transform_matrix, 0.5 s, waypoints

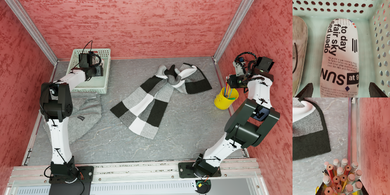R 410 -523 172, 58 -4 -81, 3 -100 7, 40. L 608 254 56, 69 -2 -73, -2 -100 1, 75. Camera -83 -43 868, 51 -2 -86, -4 -100 0
right matrix: 0.811 0.032 0.584 0.410 0.068 -0.997 -0.038 -0.523 0.581 0.071 -0.811 0.172; gripper: 0.040
left matrix: 0.728 -0.017 0.685 0.608 -0.008 -1.000 -0.017 0.254 0.686 0.007 -0.728 0.056; gripper: 0.075

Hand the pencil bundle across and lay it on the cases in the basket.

right matrix: 0.788 0.030 0.614 0.434 0.080 -0.995 -0.054 -0.516 0.610 0.092 -0.787 0.299; gripper: 0.034
left matrix: 0.683 -0.066 0.727 0.547 -0.036 -0.998 -0.056 0.221 0.730 0.013 -0.684 0.159; gripper: 0.074
